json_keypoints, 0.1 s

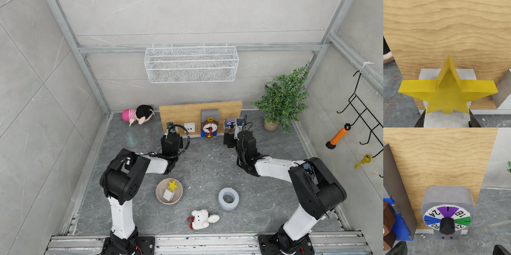R 454 -153 158, 96 6 -28, 6 -100 0, 79. L 482 152 108, 95 6 -30, 7 -100 0, 34. Camera -132 49 879, 65 0 -76, -1 -100 -1
{"right": {"points": [338.7, -159.8, 191.3, 450.9, -103.3, 158.2, 456.7, -202.6, 157.9]}, "left": {"points": [368.0, 143.9, 144.6, 484.0, 124.6, 108.4, 480.4, 178.5, 108.5]}}

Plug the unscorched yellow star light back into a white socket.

{"right": {"points": [338.7, -160.1, 191.1, 450.8, -103.5, 158.0, 456.7, -202.8, 157.8]}, "left": {"points": [374.5, 144.2, 144.1, 489.9, 130.1, 107.4, 487.2, 172.8, 107.7]}}
